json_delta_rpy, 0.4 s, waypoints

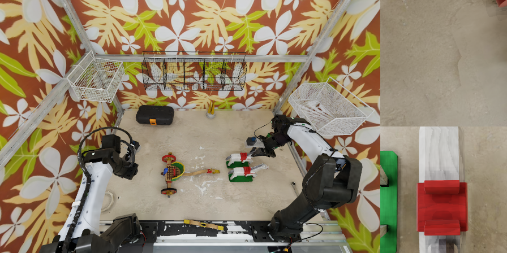R 316 -255 128, -1 50 -87, 100 2 0, 17. L 221 324 140, 24 -9 -97, -35 -94 0, 32. Camera -50 65 799, 63 0 -78, 0 -100 0

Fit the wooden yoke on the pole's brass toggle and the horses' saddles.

{"right": {"rotation": {"roll": -0.8, "pitch": 0.0, "yaw": 0.5}, "grip": 0.44}, "left": {"position": {"x": -0.3, "y": 0.0, "z": -0.3}, "rotation": {"roll": 0.4, "pitch": 0.4, "yaw": 0.2}}}
